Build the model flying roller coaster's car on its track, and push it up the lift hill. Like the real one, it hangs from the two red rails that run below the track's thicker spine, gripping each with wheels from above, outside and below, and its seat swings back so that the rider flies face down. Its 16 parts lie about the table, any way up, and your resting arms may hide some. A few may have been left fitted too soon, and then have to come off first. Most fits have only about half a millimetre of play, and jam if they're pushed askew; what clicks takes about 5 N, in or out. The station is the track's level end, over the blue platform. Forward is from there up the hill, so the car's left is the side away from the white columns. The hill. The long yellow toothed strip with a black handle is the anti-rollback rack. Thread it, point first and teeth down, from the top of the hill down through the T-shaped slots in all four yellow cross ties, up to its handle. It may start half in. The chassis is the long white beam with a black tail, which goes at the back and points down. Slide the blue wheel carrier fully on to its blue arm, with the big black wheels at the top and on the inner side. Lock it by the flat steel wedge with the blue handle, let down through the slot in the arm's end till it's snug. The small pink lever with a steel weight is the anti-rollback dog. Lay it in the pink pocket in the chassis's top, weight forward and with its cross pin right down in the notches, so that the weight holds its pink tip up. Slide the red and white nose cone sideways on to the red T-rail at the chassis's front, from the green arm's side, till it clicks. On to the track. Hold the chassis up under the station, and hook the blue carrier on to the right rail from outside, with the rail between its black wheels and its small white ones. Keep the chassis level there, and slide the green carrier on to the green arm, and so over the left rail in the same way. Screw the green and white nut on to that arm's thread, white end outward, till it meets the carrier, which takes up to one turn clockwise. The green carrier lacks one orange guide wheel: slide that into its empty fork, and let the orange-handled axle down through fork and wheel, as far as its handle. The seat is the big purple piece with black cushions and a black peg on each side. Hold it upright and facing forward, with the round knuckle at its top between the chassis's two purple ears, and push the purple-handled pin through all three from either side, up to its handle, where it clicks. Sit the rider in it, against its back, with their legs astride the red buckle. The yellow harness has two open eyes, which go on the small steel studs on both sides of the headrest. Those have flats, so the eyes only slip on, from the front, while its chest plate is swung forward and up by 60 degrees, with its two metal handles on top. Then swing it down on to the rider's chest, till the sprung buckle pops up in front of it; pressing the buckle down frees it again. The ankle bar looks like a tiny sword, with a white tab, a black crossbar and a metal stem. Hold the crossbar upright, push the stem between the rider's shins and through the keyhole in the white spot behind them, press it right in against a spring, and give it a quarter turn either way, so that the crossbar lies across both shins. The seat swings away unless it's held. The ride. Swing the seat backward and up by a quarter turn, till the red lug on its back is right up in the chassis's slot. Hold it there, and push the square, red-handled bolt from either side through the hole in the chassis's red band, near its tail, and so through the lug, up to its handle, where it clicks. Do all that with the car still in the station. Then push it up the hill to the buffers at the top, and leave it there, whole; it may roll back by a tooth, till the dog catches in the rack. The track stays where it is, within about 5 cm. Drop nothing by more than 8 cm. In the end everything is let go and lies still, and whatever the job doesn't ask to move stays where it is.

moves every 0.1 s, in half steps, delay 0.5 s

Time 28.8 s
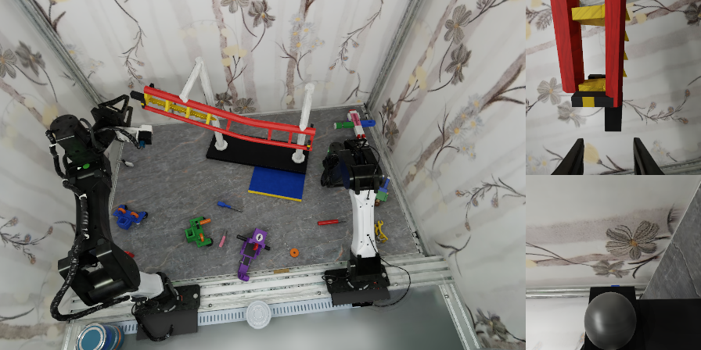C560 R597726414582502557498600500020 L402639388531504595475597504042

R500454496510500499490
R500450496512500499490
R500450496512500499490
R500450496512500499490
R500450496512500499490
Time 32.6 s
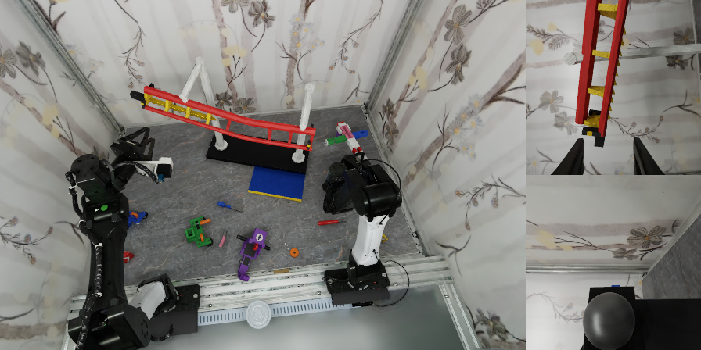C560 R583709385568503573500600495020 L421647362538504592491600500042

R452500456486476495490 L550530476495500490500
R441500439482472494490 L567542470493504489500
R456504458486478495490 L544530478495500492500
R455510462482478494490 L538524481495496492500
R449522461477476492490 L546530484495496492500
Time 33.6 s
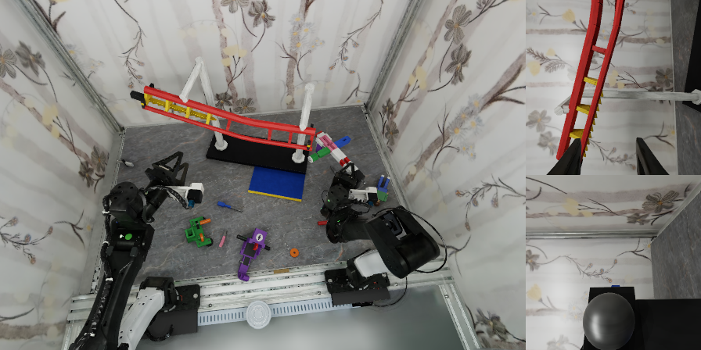C560 R566698366545503589501600496020 L444659350547506588502600492046

R456520476481480492490 L541514488503496492500
R459516486481482492490 L535510495503490490500
R450512494481480492490 L540508498505488490500
R434500494482472496490 L565518490503492490500
R446498497486476499490 L545514496503492492500
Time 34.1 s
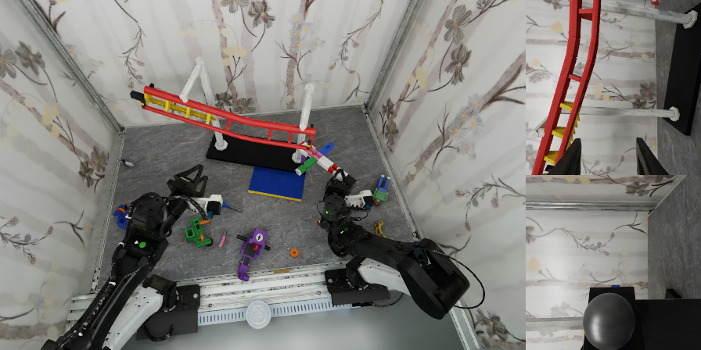C560 R556695360530507595501600493020 L455667345550511586504599486046

R446500503486476499490 L538512501503488490500
R441504507486474499490 L544510500503486488500
R425498509486468501490 L563512491503490486500
R439500509488474501490 L545504496505492486500
R436500514488472501490 L540508502503486488500
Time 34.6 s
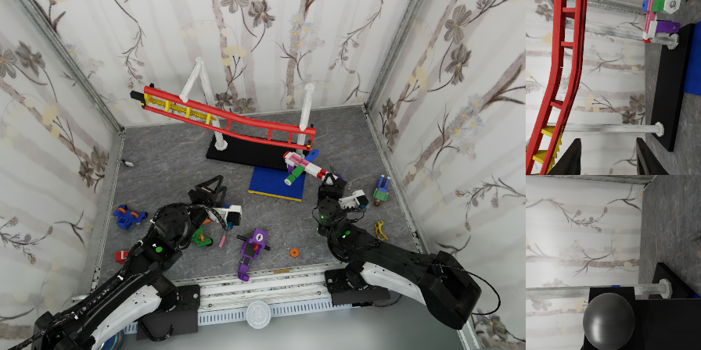C560 R546694357514514598504599486020 L469677341552515584503598481046

R432500520488470503490 L546502500505484486500
R425498526486468503490 L565510496503486486500
R440496521490474505490 L550496500505488486500
R461498513494482503490 L539476507508486483500
R477504506494490501490 L537460509510486481500
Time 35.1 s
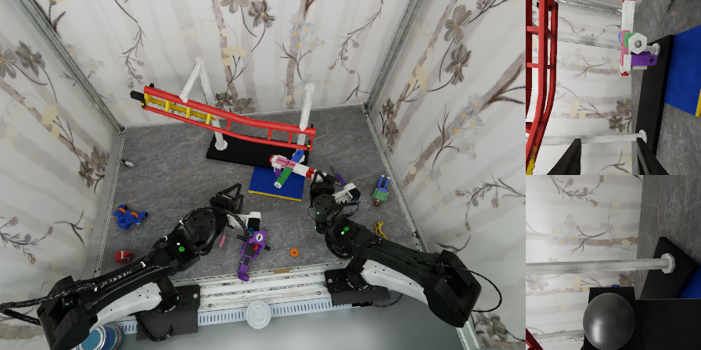C560 R538693358500518598505598482020 L478684340547518586504597477046

R486504505496494500490 L544464506508488481500
R490504505 L540474504505490484500
R492502505 L532476503505490486500
R493502507 L528474502505492486500
R493502507 L528474502505492486500
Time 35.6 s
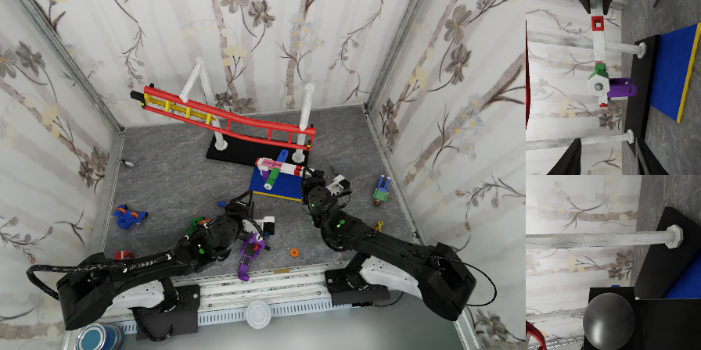C560 R529692360485523596507597478020 L487693339542522588502597475046

R493502507 L528476500505494486500
R493502505 L528478500505494488500
R493502505 L528478500505496488500
R493502505 L524474500505496488500
R493502505 L520472500507498489500
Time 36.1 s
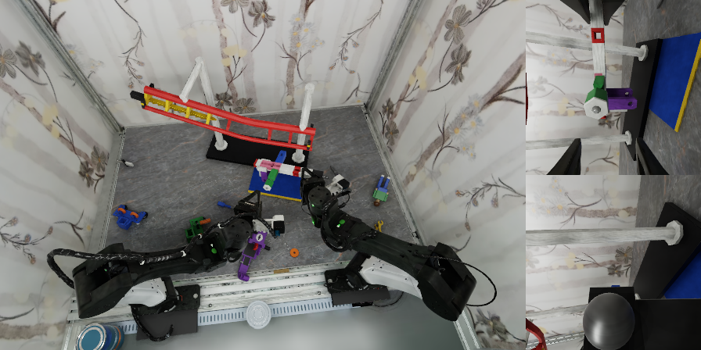C560 R528693360484523596507597478020 L492694340538522590504597474046

R493502505 L516470499507498489500
R493500505 L516472499507500489500
R493498505 L516474499505500488500
R496496504 L516474499505500488500
R498496504 L516476499505500490500
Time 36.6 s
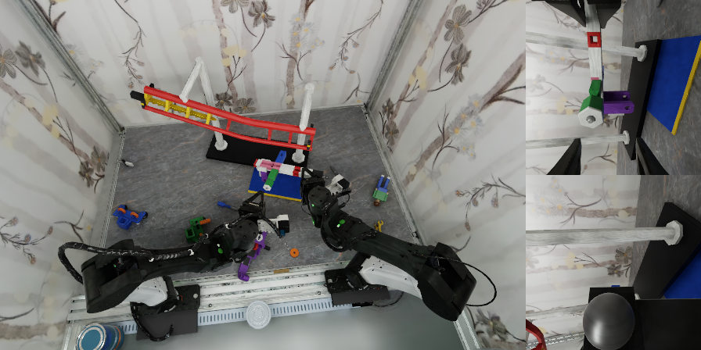C560 R528693360484523596507597478020 L494695340536522591505596474046

R498498504 L516476499505500490500
R498498504 L516476499505500490500
R498498504 L516476499505500490500
R498498504 L516476499505500490500
R498498504 L516476499505500490500
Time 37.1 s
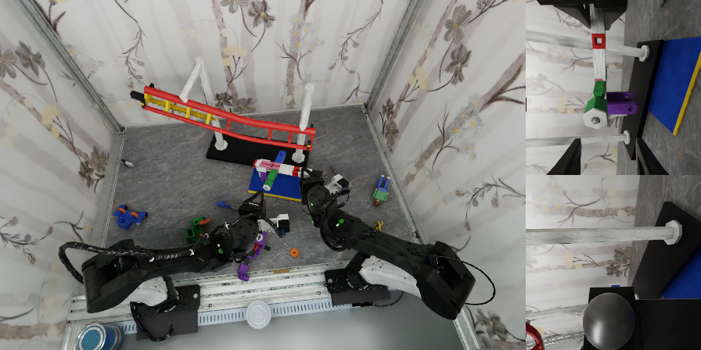C560 R528693361484524596508597477020 L494695340535522591506597475046

R498498502 L514478499505500492500
R498496502 L510482499505500494500
R498496502 L504490498
R498496502 L502496500
hold
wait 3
